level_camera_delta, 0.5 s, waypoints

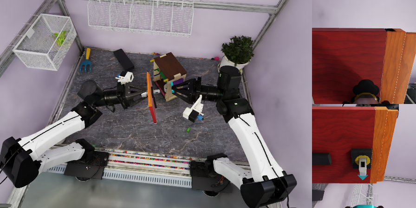R 84 519 360, -97 13 18, -14 -99 -1, 21. L -35 538 357, 99 -14 8, -14 -99 0, 28. Camera 888, 2 87 50, 100 -2 0

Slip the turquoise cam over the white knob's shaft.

R491504502499502499479 L500500500500500500472
